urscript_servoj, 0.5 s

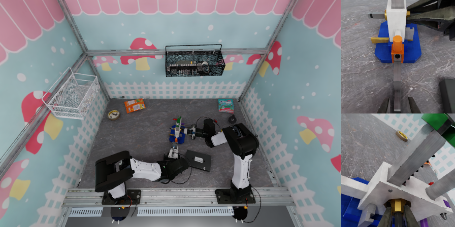R joints 19 117 46 52 -51 -52, 380 -38 72, 31 93 -21, 80 -14 58, 16. L joints -72 94 38 7 -49 -42, 229 19 61, 85 -16 -50, -19 -98 0, 22. Camera -125 46 876, 63 -1 -78, -1 -100 0
servoj([0.3261, 2.0485, 0.8008, 0.9141, -0.8893, -0.9023]) # right
rq_move(212) # right
servoj([-1.2553, 1.6488, 0.6572, 0.1263, -0.8578, -0.7264]) # left
rq_move(196) # left

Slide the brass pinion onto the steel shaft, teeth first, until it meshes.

servoj([0.3275, 2.0500, 0.8034, 0.9138, -0.8877, -0.8966]) # right
rq_move(177) # right
